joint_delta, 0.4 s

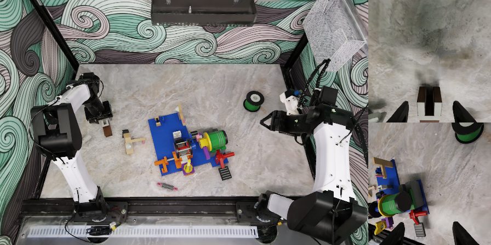R joints -19 73 69 -69 -32 -9, 269 -307 221, 42 41 -81, 0 -89 -45, 58. L joints 8 117 84 -56 0 -13, 382 351 43, 3 1 -100, 35 -94 0, 55. Camera -90 0 890, 48 -1 -88, 0 -100 1

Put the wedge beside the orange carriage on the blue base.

R500500500500500500499 L502510486514499502501
